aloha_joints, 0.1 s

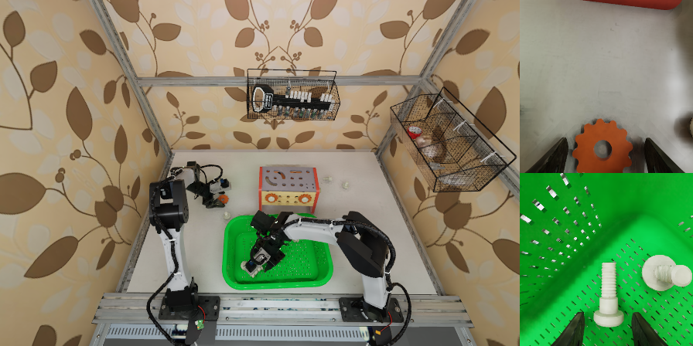R joints 58 115 75 -44 -27 -76, 138 61 24, -34 34 -88, 70 72 1, 44. L joints 6 130 94 -53 40 89, 434 247 14, 8 -63 -77, -99 -12 0, 72. Camera -112 57 875, 63 2 -77, 1 -100 -1
[0.111, 2.276, 1.632, -0.917, 0.704, 1.560, 0.76, 1.011, 2.001, 1.312, -0.761, -0.474, -1.330, 0.47]

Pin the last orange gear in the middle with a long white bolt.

[0.111, 2.278, 1.640, -0.921, 0.703, 1.560, 0.34, 1.011, 2.001, 1.312, -0.761, -0.471, -1.329, 0.00]
